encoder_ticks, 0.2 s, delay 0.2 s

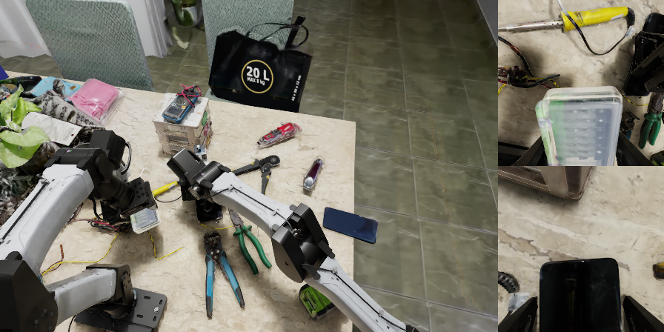R joints 61 162 150 -51 21 34, 355 215 14, 52 21 -83, 37 -93 0, 87. L joints 11 62 47 -67 11 -25, 189 314 117, 18 -15 -97, 55 -80 23, 63. Camera -104 -17 778, 59 13 -80, 21 -98 0
2747,3887,3760,1465,2286,2440,87,2168,2754,2587,1291,2168,1762,63

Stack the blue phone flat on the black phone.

2733,3698,3527,1511,2257,2388,87,2168,2754,2587,1291,2168,1762,23
